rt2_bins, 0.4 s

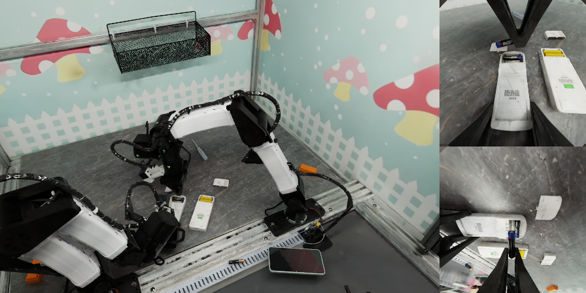R 214 14 69, -7 -5 -100, 83 -55 -2, 9. L 141 77 13, 69 -46 -56, -57 -82 -1, 52. Camera -416 156 759, 71 -33 -63, -43 -90 -1

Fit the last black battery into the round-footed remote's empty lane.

0 127 129 117 127 128 128 247 128 128 128 128 128 128 222
